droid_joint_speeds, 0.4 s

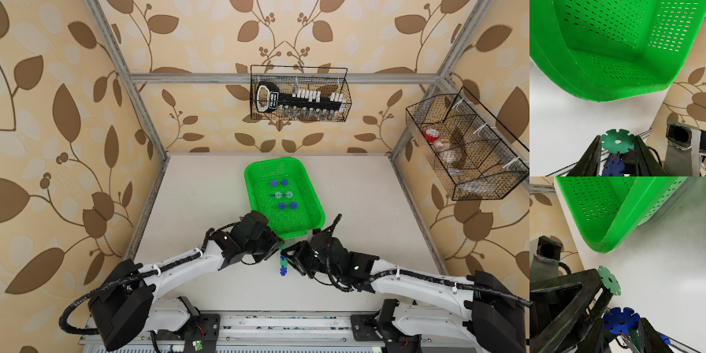R joints 57 68 33 -1 -4 90, 180 -4 128, 37 71 -59, -33 -49 -80, 31. L joints -46 75 42 -13 13 -83, 220 20 123, 30 -65 -70, 39 -58 71, 31. Camera -114 63 882, 64 0 -77, 0 -100 0

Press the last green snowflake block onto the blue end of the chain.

[0.00, 0.00, 0.00, 0.00, 0.00, 0.00, 0.78, -0.03, -0.02, -0.03, 0.02, -0.02, -0.01, 0.79]
